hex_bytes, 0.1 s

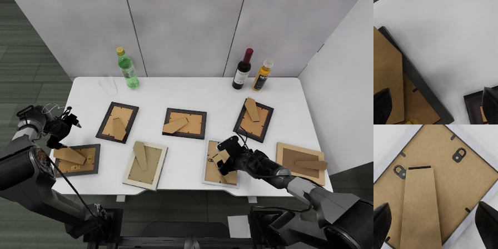R 160 772 224, -18 93 32, 85 -1 52, 81. L -482 757 322, -5 99 13, 45 -9 89, 86. Camera 848, -1 90 44, 100 1 0

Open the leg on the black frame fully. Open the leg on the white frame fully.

7D67DA80580D7F07E528D8067B681F8208007C91AE
